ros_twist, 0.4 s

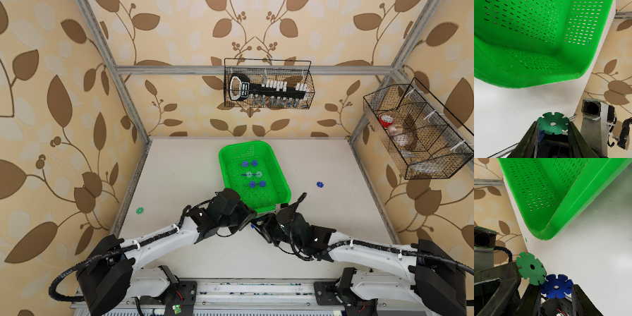R 196 -4 126, 45 69 -57, -34 -46 -82, 31. L 225 11 142, 35 -69 -64, 35 -54 77, 31. Camera -114 63 882, 64 0 -77, 0 -100 0

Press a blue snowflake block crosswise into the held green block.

right_twist: {linear: {x: 0.036, y: -0.005, z: 0.029}, angular: {x: 0.00, y: 0.02, z: 0.03}}
right_gripper: {position: 0.020}
left_twist: {linear: {x: 0.002, y: -0.001, z: 0.002}, angular: {x: -0.01, y: -0.01, z: 0.00}}
left_gripper: {position: 0.020}
